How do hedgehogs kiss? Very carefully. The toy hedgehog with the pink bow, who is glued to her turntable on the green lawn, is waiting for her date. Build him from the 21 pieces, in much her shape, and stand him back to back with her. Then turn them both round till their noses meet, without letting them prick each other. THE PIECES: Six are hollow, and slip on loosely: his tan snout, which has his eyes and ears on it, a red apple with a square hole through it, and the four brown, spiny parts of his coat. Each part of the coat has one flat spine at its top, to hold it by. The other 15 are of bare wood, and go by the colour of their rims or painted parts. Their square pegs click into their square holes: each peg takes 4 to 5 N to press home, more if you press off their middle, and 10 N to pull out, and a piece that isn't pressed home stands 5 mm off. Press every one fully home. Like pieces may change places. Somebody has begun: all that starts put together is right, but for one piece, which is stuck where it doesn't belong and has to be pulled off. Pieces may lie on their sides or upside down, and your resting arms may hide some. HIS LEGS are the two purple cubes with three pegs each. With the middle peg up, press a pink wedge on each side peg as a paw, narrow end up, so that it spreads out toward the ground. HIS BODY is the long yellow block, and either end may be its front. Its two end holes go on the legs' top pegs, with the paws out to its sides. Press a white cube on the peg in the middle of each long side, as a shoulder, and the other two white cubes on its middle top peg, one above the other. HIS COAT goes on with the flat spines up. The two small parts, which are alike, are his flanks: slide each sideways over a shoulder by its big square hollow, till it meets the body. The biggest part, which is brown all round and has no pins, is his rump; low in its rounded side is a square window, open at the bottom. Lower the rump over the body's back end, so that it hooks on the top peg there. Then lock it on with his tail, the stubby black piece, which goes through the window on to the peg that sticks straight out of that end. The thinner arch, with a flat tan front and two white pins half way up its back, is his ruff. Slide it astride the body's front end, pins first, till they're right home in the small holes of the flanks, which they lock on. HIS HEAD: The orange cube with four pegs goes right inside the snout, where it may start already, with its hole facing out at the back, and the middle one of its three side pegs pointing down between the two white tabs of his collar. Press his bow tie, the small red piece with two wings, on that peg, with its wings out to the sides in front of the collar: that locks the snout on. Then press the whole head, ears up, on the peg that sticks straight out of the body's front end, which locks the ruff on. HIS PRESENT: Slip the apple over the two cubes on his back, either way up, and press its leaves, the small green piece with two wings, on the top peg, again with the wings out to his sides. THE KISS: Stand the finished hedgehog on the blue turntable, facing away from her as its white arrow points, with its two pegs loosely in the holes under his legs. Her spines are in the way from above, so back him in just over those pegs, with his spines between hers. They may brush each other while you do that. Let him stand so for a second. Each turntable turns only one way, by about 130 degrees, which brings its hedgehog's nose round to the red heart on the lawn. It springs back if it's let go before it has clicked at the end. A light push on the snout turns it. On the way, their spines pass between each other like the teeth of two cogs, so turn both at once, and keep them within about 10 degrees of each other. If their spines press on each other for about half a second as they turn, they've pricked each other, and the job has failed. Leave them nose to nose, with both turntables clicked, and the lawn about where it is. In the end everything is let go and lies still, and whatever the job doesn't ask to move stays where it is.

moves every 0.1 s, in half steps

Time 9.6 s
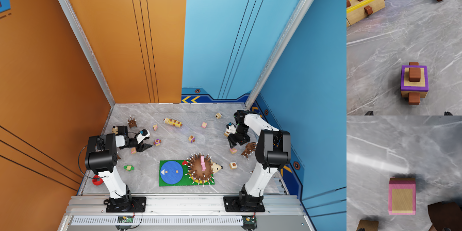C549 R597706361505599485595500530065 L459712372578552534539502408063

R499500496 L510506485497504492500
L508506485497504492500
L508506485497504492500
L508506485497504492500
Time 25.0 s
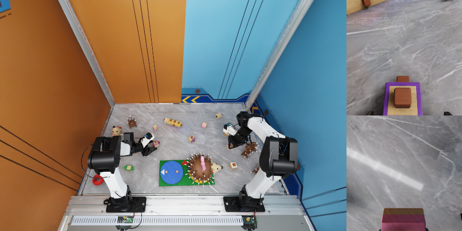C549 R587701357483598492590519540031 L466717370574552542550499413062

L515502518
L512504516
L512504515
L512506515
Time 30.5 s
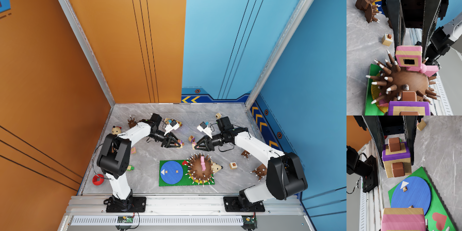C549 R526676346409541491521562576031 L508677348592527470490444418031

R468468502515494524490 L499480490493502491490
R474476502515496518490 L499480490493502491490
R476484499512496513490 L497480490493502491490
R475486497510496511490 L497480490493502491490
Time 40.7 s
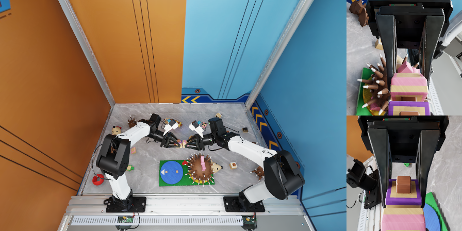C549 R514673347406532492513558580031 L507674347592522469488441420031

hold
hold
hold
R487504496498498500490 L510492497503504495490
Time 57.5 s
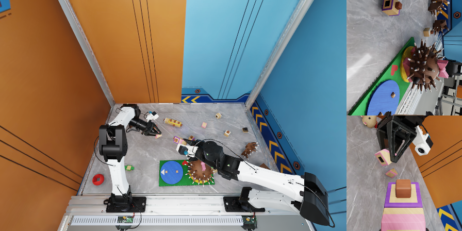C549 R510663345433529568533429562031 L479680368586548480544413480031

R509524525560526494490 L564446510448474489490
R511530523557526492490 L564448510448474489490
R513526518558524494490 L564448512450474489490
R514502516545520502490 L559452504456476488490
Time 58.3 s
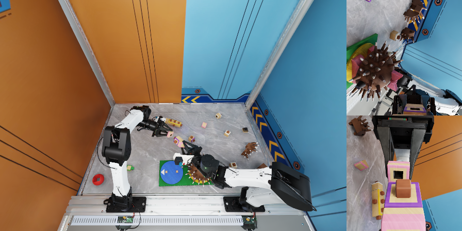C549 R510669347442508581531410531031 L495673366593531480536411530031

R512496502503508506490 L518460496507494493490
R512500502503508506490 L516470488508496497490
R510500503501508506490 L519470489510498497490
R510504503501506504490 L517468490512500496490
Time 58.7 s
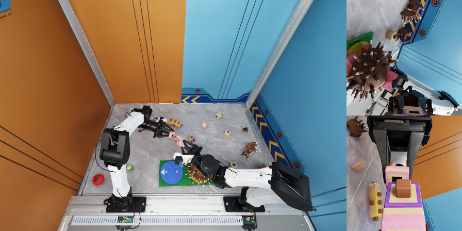C549 R510668348442506581532410530031 L497672364594530481534412533031

R510508503500506502490 L511470492512500496490
R510508503500506502490 L508476497512500496490
R510508503498506502490 L504482499510500497490
R510508503498506502490 L504480499510500499490
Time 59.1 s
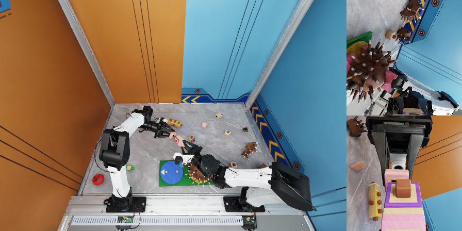C549 R510668348442506581532410529031 L498673364594529482534412533031

R510508503498506502490 L504478499510500499490
R510508503498506502490 L504478499510500499490
R510508503498506502490 L502478498510500499490
R510508503498506502490 L502478498510500499490
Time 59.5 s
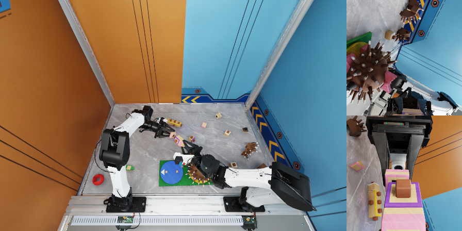C549 R510668348443506582532410529031 L498673364594529482534412534031

R510508501 L502478498512502498490
R508508499 L502478498512502498490
R504508499 L502478498512502498490
R502504500 L504476497512502498490
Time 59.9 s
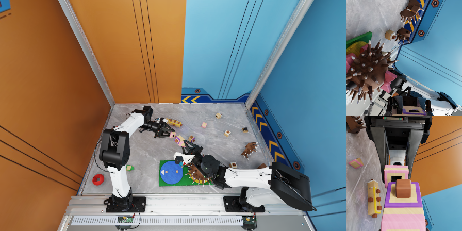C549 R511669348444506583533410528031 L498673364594529482534412534031

R502504500 L502476498512502498490
R502506500 L502478498512502498490
R502506500 L502476498512502498490
R502506500 L502478498512502498490
R502506500 L502476498512502498490
R502506500 L502476498512502498490
R502506500 L502476500512502498490
R502506498 L502478500512502498490
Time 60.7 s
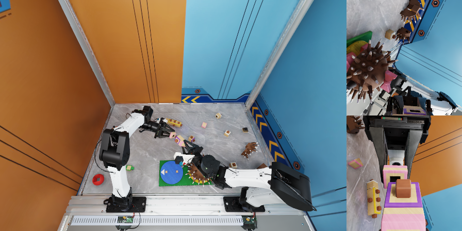C549 R511668348444506583533410528031 L498673364594529482534413535031

R502506498 L504476499514502498490
R502506500 L502476500514502498490
R500504500 L502476500514502498490
R500504498 L502476500514502498490
R500502500 L507476495514502498490
R500500500 L509476493514502498490
L509476493514500498490
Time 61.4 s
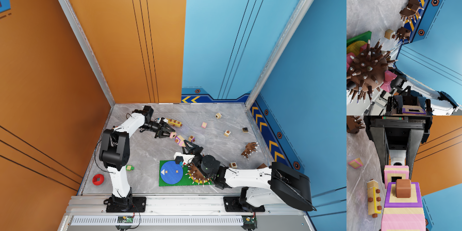C549 R511669348444506583533410529031 L499672363594529481534412533031

L505480493510500499490
L502482498508500499490
L502484500508500499490
L502484500508500499490
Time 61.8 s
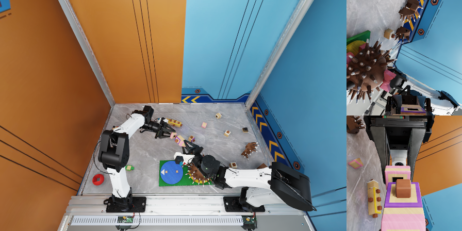C549 R511669348444506583533410529031 L499672363594529482534412533031

L502484500508500499490
L502484500508500499490
L502484500508500499490
L502486500506500499490
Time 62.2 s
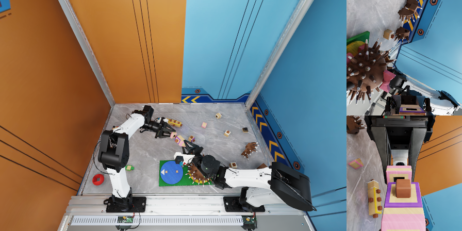C549 R511669348444506583534410529031 L499671363594529482534411532031

L500488500
L500494500
hold
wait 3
L504498497
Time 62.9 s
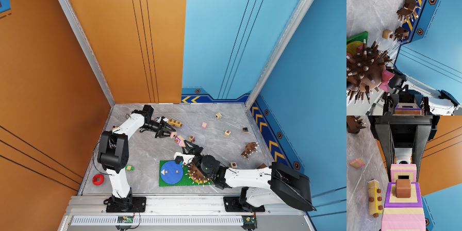C549 R511669348444506583533410529031 L500670362594529482533411530031

L509500495
L507500495
L505502495
L500504500
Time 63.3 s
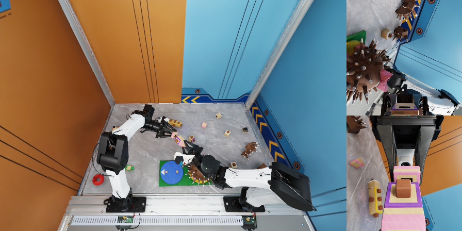C549 R511669348444506583533410529031 L501669362594529482533410530031

L498506500
L498506500
L498506500
L498506500
L498506500
L498506500
L498506500
L498506500
L500504500
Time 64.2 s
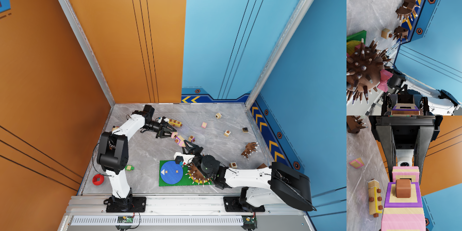C549 R511669348444506583533410529031 L501669362594529482533411530031

hold
hold
hold
hold
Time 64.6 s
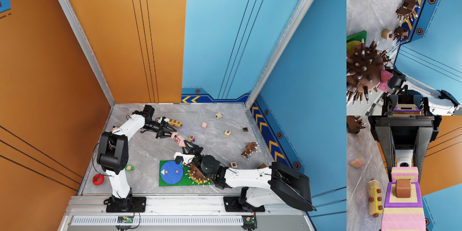C549 R511669348444506583533410529031 L501670362594529482533411530031

L503502495
L509502493500502500490
L509500493
L509498495502504500490
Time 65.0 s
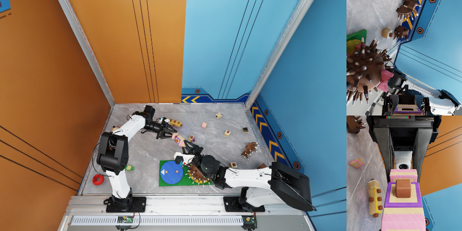C549 R511669348444506583533410529031 L502670361594529482533411530031

L507498495
L505498495
L504498497
hold
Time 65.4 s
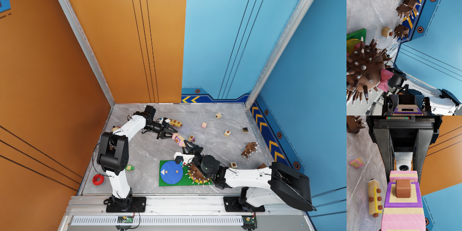C549 R511669348444506583534410529031 L502670360594529481533411530031

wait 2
R496494503502498502490 L515494476496506499490
R493488505503498504490 L528490454489510495490
R491484505503498506490 L533488443485512492490
R491482507503498506490 L536484437481514493490
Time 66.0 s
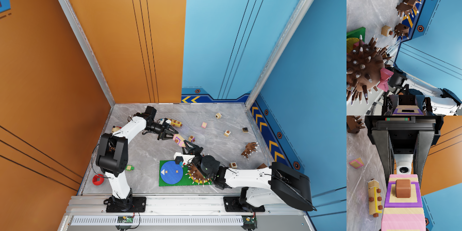C549 R511669348445506583534410529031 L503670359594529481533410529031

R489482508503498506490 L531484445481514493490
R489482508503496506490 L531484445481516493490
R489482508503496506490 L531486445481516493490
R489482508503496506490 L531486445481516493490
R493486505 L519490463487512494490
R494490503503498504490 L511492478492508497490
R496494503 L507494489494504497490
R496496503500498502490 L502496498498502498490
R498498500 L499498504500500500490
R498500500 L495500509
R500500500 L492502513500498502490
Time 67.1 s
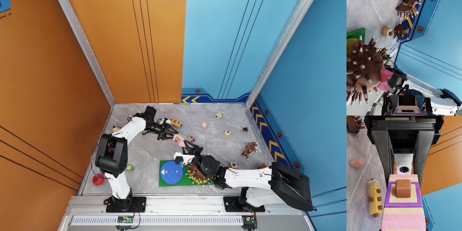C549 R511669348445506583534410529031 L503670359594529481533410529031

R500502500500500500490 L490502515
L497502508
R500502502 L501502504500500500490
L504502499498502498490
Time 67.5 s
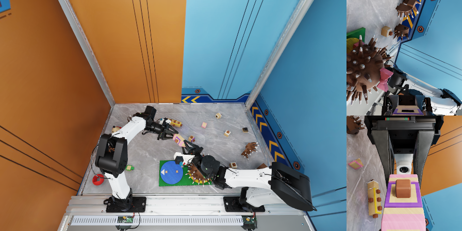C549 R511668348444506583534410529031 L503669359594529481534410529031

L504502499
hold
hold
hold
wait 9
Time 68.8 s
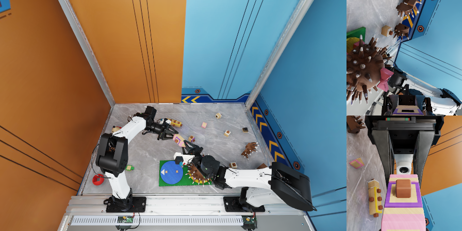C549 R511669348444506583533410529031 L503670359594529481533411529031

hold
hold
L500498500500500500526
L500498500500500500526
L500500500500500500523
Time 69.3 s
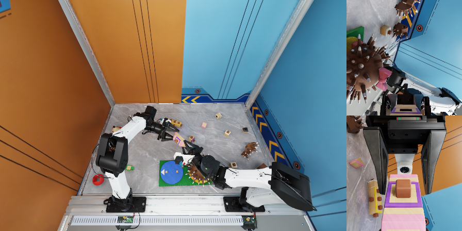C549 R511669348445506583533410529031 L503669359594528481533410529056

hold
L500506500
L500506500
R504496501497508508490 L473496510502498502500
R508492503492516515490 L446486519502496502500
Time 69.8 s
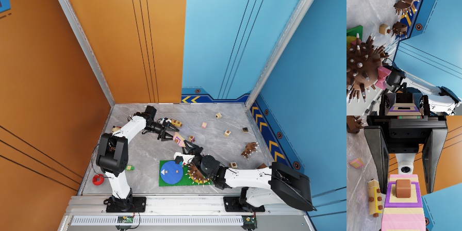C549 R511669348445506583535411529031 L503668360594527480532410529056

R508492503492518515490 L440484520
R515494506489524522490 L433488511502496512500
R523504509487530522490 L437490494501500522500
R523518509483534526490 L476496475501504538500
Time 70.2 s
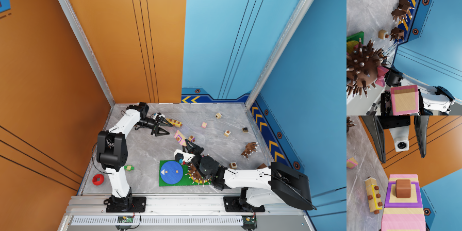C549 R513667348453505588546416529031 L494663364594530484533409527056

R521524507483536526490 L507508465503504550500
R517518506487528522490 L516520466500504546500
R515512504489528524490 L524510467504502546500
R515508504491528523490 L515502478508496545500
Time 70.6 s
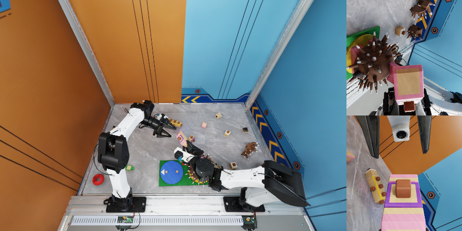C549 R514670349464507593557423528031 L498665359587545479549417525056

R508512503491526521490 L514500484510494545500
R510512503494520517490 L507500489511494537500
R512510502494518515490 L503500494511492533500
R510510501494518513490 L500500498510492531500
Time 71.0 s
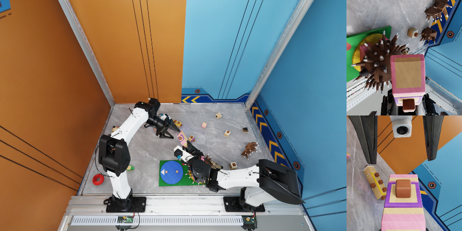C549 R515672349470507595564428526031 L502665357580556479560423524056

R506510499494516513490 L500498498512492529500
R506514497493516509490 L502492498512494529500
R508520499493516507490 L501496496510494529500
R508522499493516505490 L499496496512492529500
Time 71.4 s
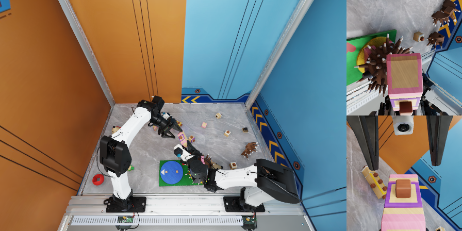C549 R514672349475507597571434523031 L505664357575563481566428522056

R508520499494512503490 L494502497507492525500
R508516497496508501490 L488506498505492520500
R508514497498506498490 L484502502506492515500
R506514497497506496490 L484502504506494513500
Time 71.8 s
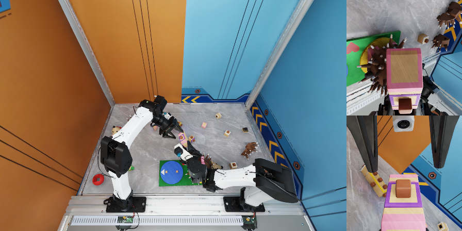C549 R515672350478508597574437522031 L506664356571568482570432521056

R505514495499504494490 L484502504506494511500
R505512495499504494490 L484500504506494511500
R505512495499504494490 L486502502506494511500
R506512497499504494490 L486502502506494511500
R506512497499504494490 L486502504506494511500
R506512497499504494490 L486502504507496509500
R504512497499504494490 L486502502507496509500
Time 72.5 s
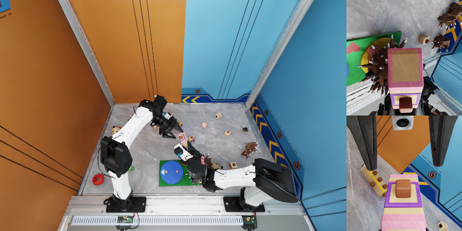C549 R515672350479508597574437521031 L506664356571568482570432522056

R504512497499504494490 L486502502505496509500
R504510497 L486502502505496509500
R504508497 L486502502507496509500
R504506497 L486502502507496509500
R504506497 L486502502507496509500
R504506497 L486502504507496509500
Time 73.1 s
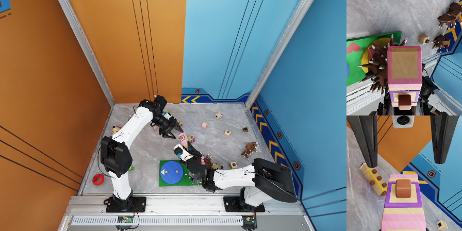C549 R515673350480508598574436521031 L506664356571568482571433522056

R503506495 L486502504507496509500
R504506497 L488500502505496509500
R502508498 L490500501505496507500
R504508497 L490498501505496507500
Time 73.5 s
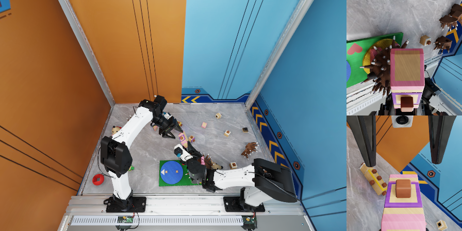C549 R515673349480508598574436521031 L505665356570569483571433522056

R504508497 L490498501505496507500
R502506498 L490498501505496507500
R502506500 L490498501505496507500
R502508498 L490496499505496505500
R502508498 L490496499505496505500
R502508500 L490496499505496505500
R502508500 L490496499505496505500
R502506500 L506510497505496507500
R502506500 L520522495507496507500
